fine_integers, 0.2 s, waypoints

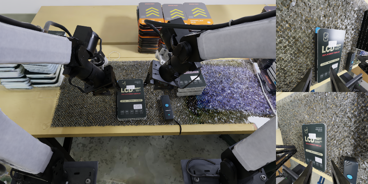R 282 -37 75, 20 46 -87, 2 -89 -46, 36. L 277 90 57, 19 -45 -87, 5 -88 47, 35. Camera -103 16 547, 60 -2 -80, -2 -100 0
28153,-3736,7501,-26475,437,-2796,3593,27680,9006,5683,26452,1331,2337,3494

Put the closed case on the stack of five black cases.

28473,-2924,7244,-26437,548,-3185,3512,27360,8803,5495,26182,975,2246,3434
